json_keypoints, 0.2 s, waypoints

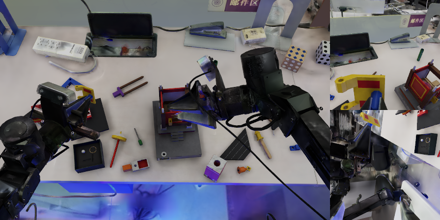R 302 -24 308, 3 94 -35, 13 -35 -93, 55. L 355 185 265, 87 -43 -25, -42 -90 8, 10. Camera 0 -2 862, 48 1 -88, -1 -100 -1
{"right": {"points": [298.6, -136.0, 350.3, 297.0, -10.5, 343.0, 306.3, -36.6, 273.7]}, "left": {"points": [250.5, 235.7, 294.8, 348.7, 171.0, 266.5, 361.4, 198.3, 264.1]}}

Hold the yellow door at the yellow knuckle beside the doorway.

{"right": {"points": [298.6, -136.0, 350.0, 297.0, -10.8, 342.4, 306.2, -36.4, 274.0]}, "left": {"points": [240.0, 254.8, 296.0, 341.6, 204.1, 255.8, 348.5, 222.9, 254.6]}}
